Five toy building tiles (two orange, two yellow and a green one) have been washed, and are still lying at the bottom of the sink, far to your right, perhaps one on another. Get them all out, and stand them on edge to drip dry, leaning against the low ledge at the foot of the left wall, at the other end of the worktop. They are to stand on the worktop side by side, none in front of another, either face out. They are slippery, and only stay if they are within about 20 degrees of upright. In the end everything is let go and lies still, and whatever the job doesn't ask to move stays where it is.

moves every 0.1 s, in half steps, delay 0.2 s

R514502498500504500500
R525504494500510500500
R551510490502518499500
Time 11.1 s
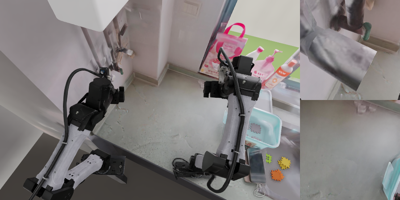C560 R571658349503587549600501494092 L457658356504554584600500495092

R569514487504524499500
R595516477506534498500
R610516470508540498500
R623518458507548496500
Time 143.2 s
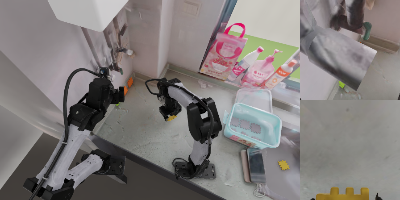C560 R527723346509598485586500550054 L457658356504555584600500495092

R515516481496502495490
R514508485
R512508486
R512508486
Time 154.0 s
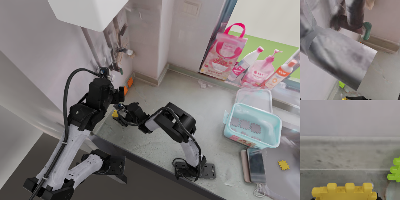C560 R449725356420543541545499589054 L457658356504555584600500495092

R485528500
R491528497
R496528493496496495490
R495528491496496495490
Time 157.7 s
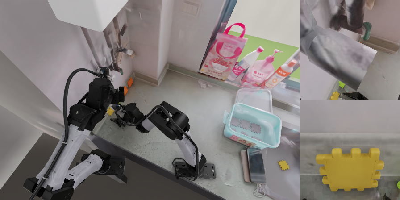C560 R449729355420545540545500589070 L457658356504555584600500495092

R606380469507506508500
R620386469507512508500
R640410478503524503500
R648428485501532502500
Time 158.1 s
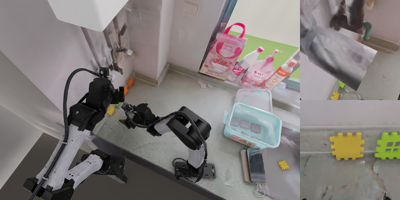C560 R467716349422545543549501587070 L457658356504555584600500495092

R653438494501538502505
R657442499499544503505
R657444499499544503500
R657444499501544502500
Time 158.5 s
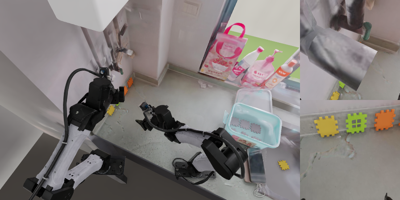C560 R493708345433550554564502577074 L457658356504555584600500495092

R654446498502544499500
R653450494502542499500
R648448490502536499506
R644440491506532498506
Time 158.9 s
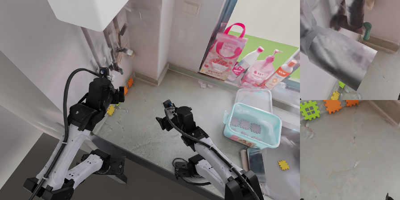C560 R523704344454556569584504554074 L457658356504555584600500495092

R637422495511526496505
R632418494513522494500
R632420486512520492500
R630426480512518490500
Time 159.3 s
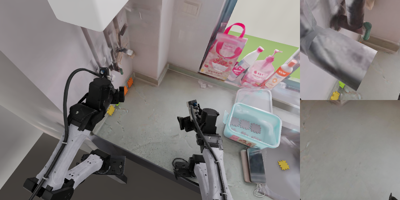C560 R552700341476562575597506525082 L457658356504555584600500495092

R629434470511518488500
R629438462510518486500
R629442449510520484500
R629444443507520483500
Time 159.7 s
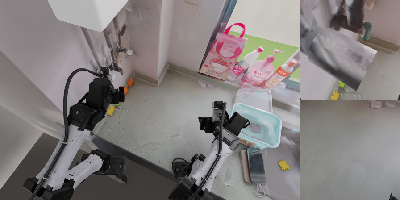C560 R577695334494567574600508501082 L457658356504555584600500495092

R627450431505520482500
R627454423502522480500
R624458415500524481500
R625462411498524482500
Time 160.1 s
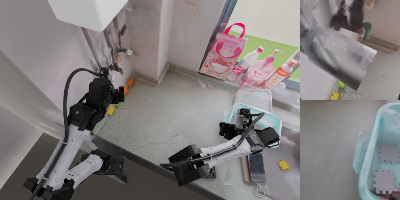C560 R600693321509570571597509478082 L457658356504555584600500495092

R626462408497526482500
R628466408495530485500
R628470406492532488500
R632472400490536488500
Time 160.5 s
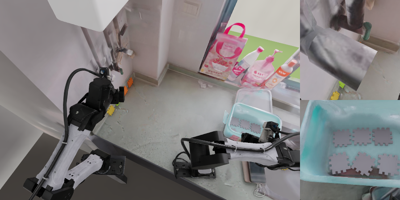C560 R621691305523572565591508460082 L457658356504555584600500495092

R637484403489540493500
R639496409489544497500
R639520423490548501500
R638536432491550505500
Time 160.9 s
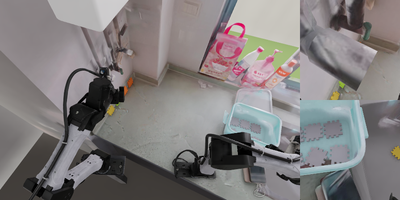C560 R644692289537575555582502442082 L457658356504555584600500495092

R631556449494552508500
R630568462494552508500
R619584480496550508500
R611594493496548508500
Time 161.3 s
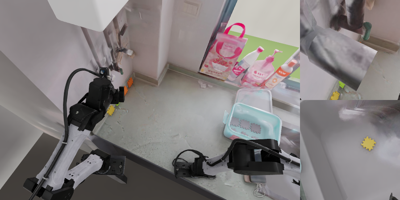C560 R666705280547579540565500424082 L457658356504555584600500495092

R594606506497544509500
R586610513498542507500
R578614522497540505500
R575616525499538504500
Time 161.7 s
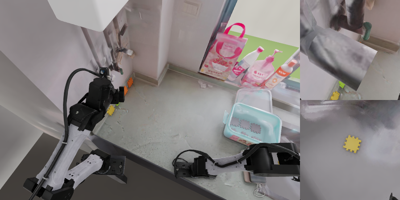C560 R682727282549583528549500413082 L457658356504555584600500495092

R567610525499534503500
R562604525499530503500
R551582522499524498500
R546564521499518496500
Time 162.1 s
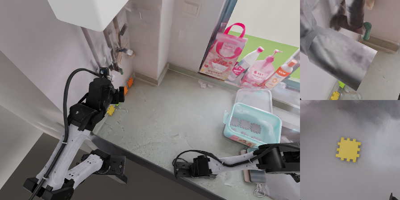C560 R690751288548586519536501407082 L457658356504555584600500495092

R537538518500512494500
R534520515500508494500
R530500508501506491500
R528486504501504491500
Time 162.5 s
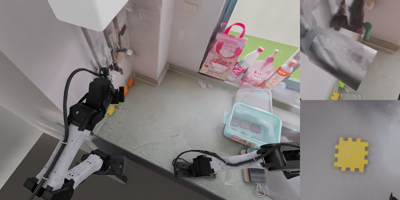C560 R692764291547587515530500405082 L457658356504555584600500495092

R525480501501504491500
R523480501500502494500
R523480501500502494500
R523480501500502494500
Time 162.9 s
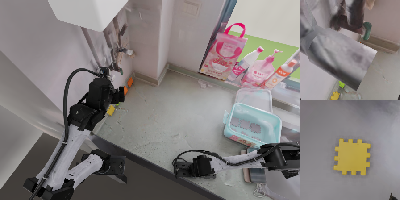C560 R693765291549586515529500404082 L457658356504555584600500495092

R521482502500500494500
R521480502500500494500
R522482504500500494500
R522482504502500493500
R521482502502500493500
R522482504500500494500
R522482504500500494500
R522482504502500493500
R522482504502500493500
R522482504502500493500
R522482504500500494500
R522482504500500494500
R518484503
R513488502
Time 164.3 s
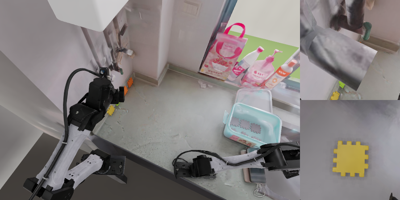C560 R694764291550586514529500404082 L457658356504555584600500495092

R513488502
R513488502
R513488502
R513488502
R513488502
R511490503
R507494502
R503496501
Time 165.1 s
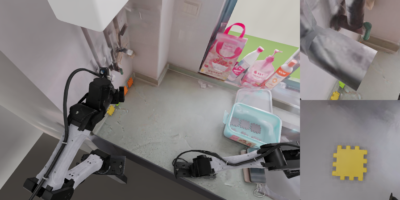C560 R695763291551585515529499404082 L457658356504555584600500495092

hold
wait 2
R515518502
R529538506502502499500
R533554506
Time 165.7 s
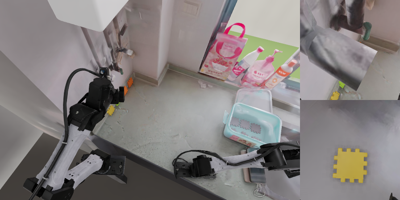C560 R697763292552584515529499404082 L457658356504555584600500495092

R525560507
R520548504
R516534503
R513526502
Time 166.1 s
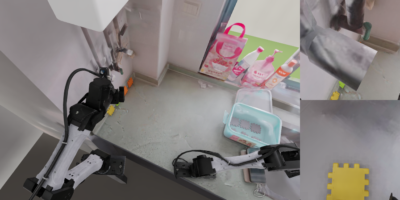C560 R702771293552584515528500404082 L457658356504555584600500495092

R507522502
R501524502
R498524501
R498520501
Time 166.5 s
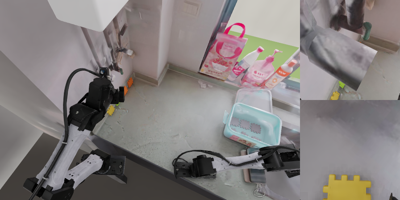C560 R705774293552584515528500404082 L457658356504555584600500495092

R498518501
R498518501
R496520499
R496522499
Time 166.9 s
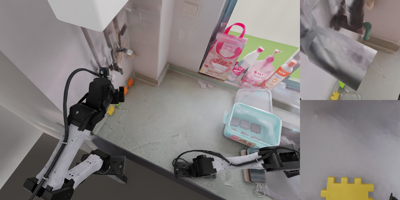C560 R705776294552584515528500404082 L457658356504555584600500495092

R496516499
R497512499
R496512499
R496510499
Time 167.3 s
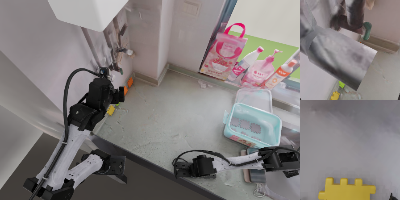C560 R705778294552584515528500404082 L457658356504555584600500495092

R496512499
R496512499
R496510499
R496512499
R496510499
R496510499
R496510499
R496510499
R496510499
R496512499
R496510499
R494510500
R494510500
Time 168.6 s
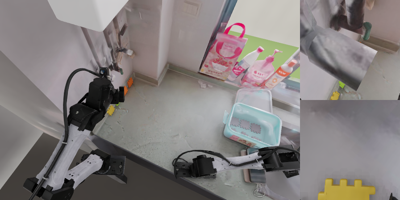C560 R705778293552584515528499404082 L457658356504555584600500495092

R494510500
R494510500
R494510500
R494510500
R494510500
R494510500
R494510500
R494510500
R494510500501500502462
R494510500501500502462
R491508499501500502482
R491508499501500504490
R491508499501500504490
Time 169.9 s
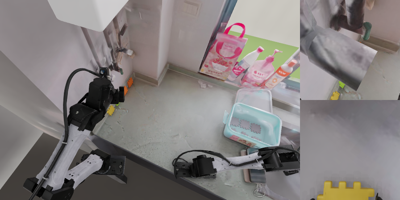C560 R706778294553584515528499404054 L457658356504555584600500495092

R491508499501500504490
R491508499
R491506499
R491506499
R491506499
R491506499
R491508499
R491506499
R491506499
R491506499
R491506499
R491506499
R491506499
R492506500
R492492500
R492480500
R489450499
R485422498499498503490
R478382496498494501490
R483344493498490494490
R493296492500484485490
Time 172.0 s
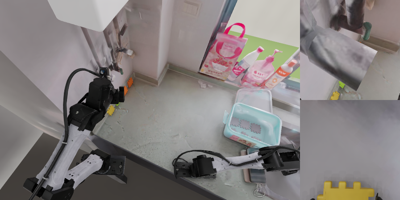C560 R698777293544589515528502404054 L457658356504555584600500495092

R505262488500480479490
R505250482499480477490
R498258480497480478490
R482274483498478480490
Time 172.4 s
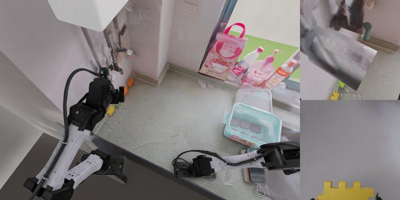C560 R690754292537591517534504406054 L457658356504555584600500495092

R468286485497474482490
R452296486495470485490
R443300484495466483490
R433306487494460481490
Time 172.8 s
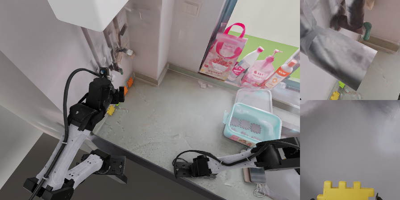C560 R680729289530593520542506410054 L457658356504555584600500495092

R423312488493456479490
R408328493492450480490
R397342499490448480490
R385366513488444481490
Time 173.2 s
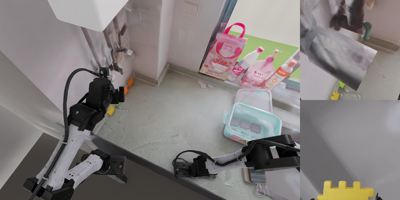C560 R662708288520595523557508418054 L457658356504555584600500495092

R374390527487442485490
R368418547486442488490
R370438566484442488490
R371456578481444487490
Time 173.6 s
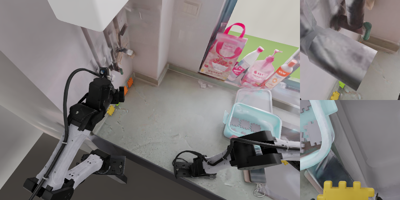C560 R640693291512596524576507435054 L457658356504555584600500495092

R375468583481448487490
R377476582480452489490
R377480582481458491490
R380486577482462491490
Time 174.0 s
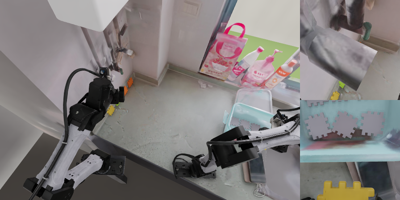C560 R618690308503598517593504463054 L457658356504555584600500495092

R379488575484466490490
R377496568486468488490
R375504564488470487490
R375514556488470487490
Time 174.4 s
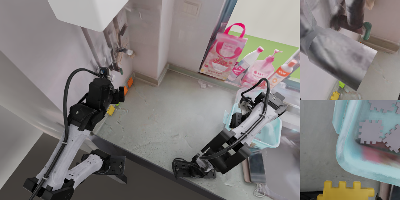C560 R595692324497600506600503491054 L457658356504555584600500495092

R376522551490472487490
R376532545490472487490
R378542544490472487490
R378548546492472488490
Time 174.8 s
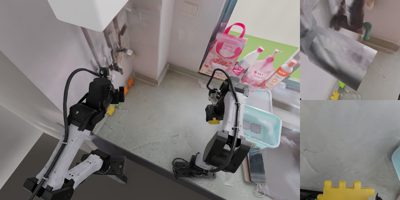C560 R570697333498600494599503516054 L457658356504555584600500495092

R378548546492472488490
R382546545493472490490
R384540551497472490490
R400534554506478494490
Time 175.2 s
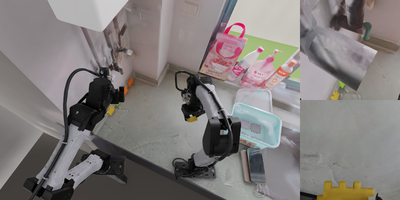C560 R547709338505598480593503538054 L457658356504555584600500495092

R414534552511482496490
R440542535513492500490
R456548526515498502490
R479538513513500502490
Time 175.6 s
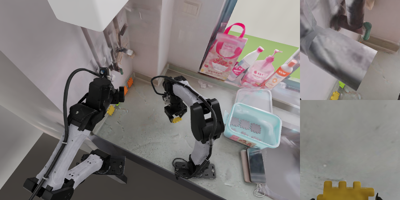C560 R532719343511597477587502549054 L457658356504555584600500495092

R497532497508500500490
R502514499506500500490
R499498504509500501490
R497492509509500501490
